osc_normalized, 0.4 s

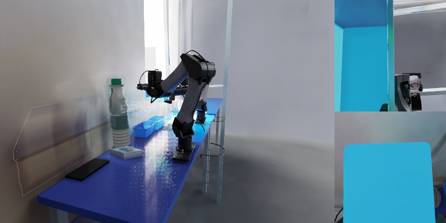R 225 -10 237, 79 61 -5, 0 -9 -100, 92. L 211 29 276, 10 -99 2, -7 2 100, 3. Camera -152 1117 350, 27 -94 -19, -96 -28 0

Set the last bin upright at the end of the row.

[-0.071, -0.187, 0.023, -0.054, 0.014, -0.105, -1.00, 0.024, 0.060, -0.004, 0.000, 0.000, 0.000, 1.00]
